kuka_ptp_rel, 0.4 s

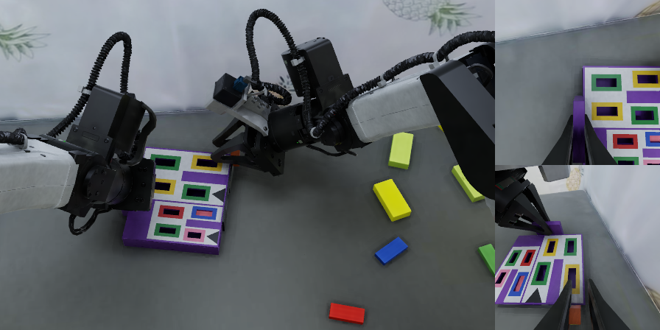R joints 28 126 72 9 -43 -33, 392 31 42, 14 85 -51, 99 -17 -2, 22. L joints -27 96 47 -11 -9 -14, 343 162 37, 51 -9 -85, -18 -98 0, 12. Camera -183 35 808, 58 -4 -81, -7 -100 0

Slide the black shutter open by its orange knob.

R: PTP_REL {A1 -1.02, A2 -2.65, A3 -1.87, A4 -1.18, A5 -0.79, A6 -0.69}
R: GRIP(28.5)
L: GRIP(0.0)
